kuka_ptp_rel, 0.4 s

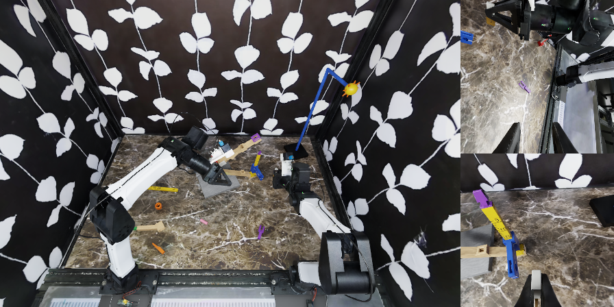R joints 1 77 40 5 -14 3, 394 -256 144, 82 25 -52, 19 -97 -18, 7. L joints -34 108 106 -63 52 11, 280 -42 251, -23 -80 -56, -74 -23 63, 33. Camera -118 -48 892, 64 -1 -77, 0 -100 1

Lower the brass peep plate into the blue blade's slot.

R: PTP_REL {A1 4.12, A2 3.70, A3 -5.13, A4 14.97, A5 -1.13, A6 -0.56}
R: GRIP(0.0)
L: PTP_REL {A1 0.01, A2 0.03, A3 -0.03, A4 0.05, A5 0.01, A6 0.01}
L: GRIP(33.7)
